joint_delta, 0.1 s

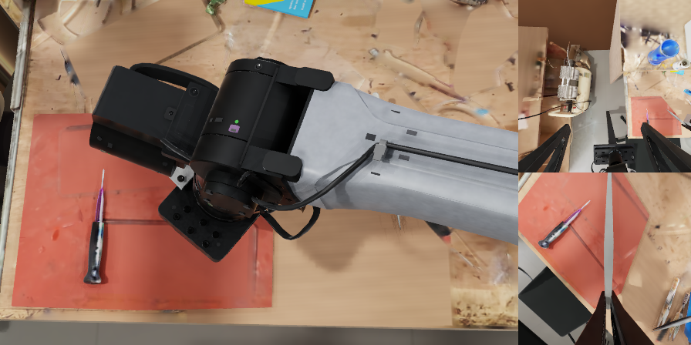R joints 71 137 124 -65 -1 19, 165 91 69, 5 21 -98, 79 -61 -9, 8. L joints 12 76 97 -83 6 11, 273 442 306, 48 0 -88, -1 -100 0, 95. Camera 0 8 702, 30 7 -95, 2 -100 -7

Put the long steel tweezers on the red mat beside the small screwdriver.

R535599660483480856495
